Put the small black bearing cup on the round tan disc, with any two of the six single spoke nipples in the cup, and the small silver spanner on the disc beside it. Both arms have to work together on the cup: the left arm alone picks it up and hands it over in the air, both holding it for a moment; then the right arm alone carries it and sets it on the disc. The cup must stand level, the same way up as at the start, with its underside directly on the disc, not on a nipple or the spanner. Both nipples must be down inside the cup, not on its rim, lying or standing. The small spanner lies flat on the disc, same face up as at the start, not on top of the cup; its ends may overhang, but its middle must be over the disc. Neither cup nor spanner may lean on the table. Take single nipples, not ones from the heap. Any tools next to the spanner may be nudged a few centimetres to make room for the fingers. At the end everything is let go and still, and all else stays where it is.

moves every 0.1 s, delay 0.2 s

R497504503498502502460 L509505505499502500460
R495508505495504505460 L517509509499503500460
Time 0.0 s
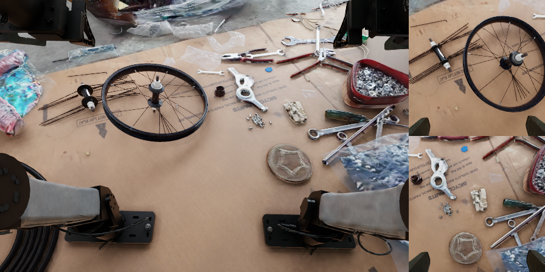C558 R573561337500587549600501499092 L436561340502588548600499497093

R491516509491508509481 L532517518498505500460
R486520513488511512500 L541522524497505501467
R483521515487514515500 L546527526496505501479
R481520517487517516500 L546529527496504501495
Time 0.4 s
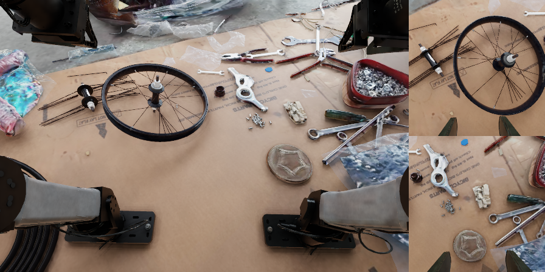C558 R572565339497591542600506494053 L444565344505588547599500489033

R480517518488518517500 L546528527497503501500
R479515518488518517500 L547528527497503501500
R478515518488518518500 L548528527496504501500
R477516519488518518500 L548528528496504501500
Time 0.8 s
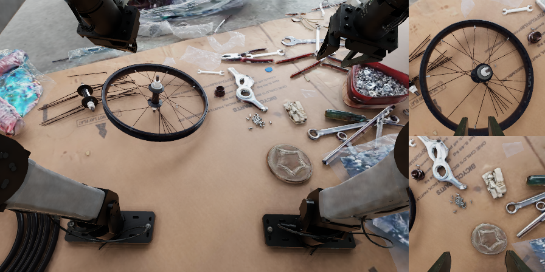C558 R567575344488596525596518477053 L462574354509590542598500478021

R477516520488517518500 L548526530497505501500
R476516520487517519500 L549520532500505500500
R476516520487517519500 L549519533502506499500
R475516520487517519500 L548522532502506499500
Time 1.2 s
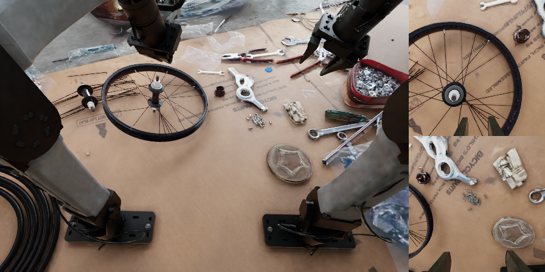C558 R561584349475596512586528457053 L478588361510594533595501469021

R475515520487517518500 L545530529500507500500
R475515521487517518500 L543535528500507500500
R476513521488516518500 L538538525500508500500
R477512521489515517500 L535538523500508499500
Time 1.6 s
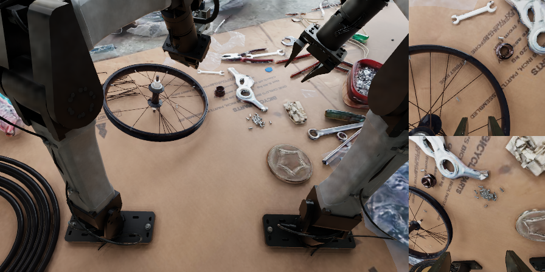C558 R556593354460592501571532438053 L494600370512595530592501460021

R479509521491514515500 L530535519500509499500
R481507519492512514500 L527532517500509498500
R483504517494510512500 L523525514501508498500
R485502516496508510500 L521519512501507497500
